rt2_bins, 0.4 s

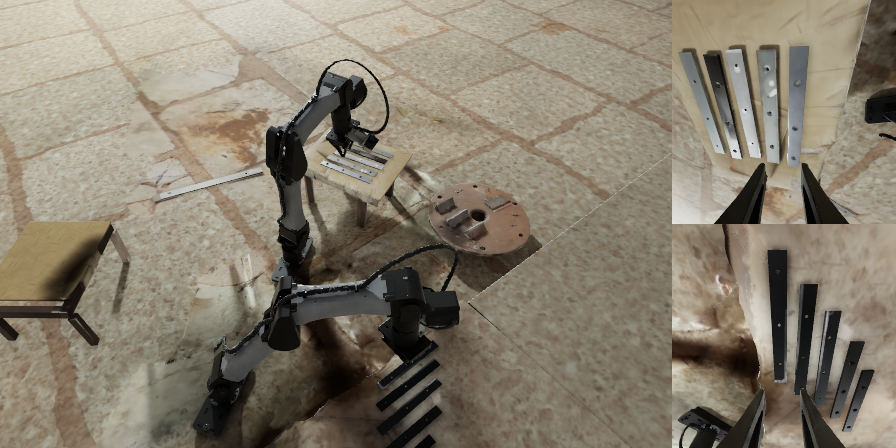R 404 -83 190, 7 1 -100, 82 -57 5, 33. L 88 497 274, 6 18 -98, -23 -95 -19, 32. Camera 408 -583 1112, -21 66 -72, 95 31 0

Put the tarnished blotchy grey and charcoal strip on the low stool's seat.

1 128 128 128 128 128 128 165 128 128 128 128 128 128 167
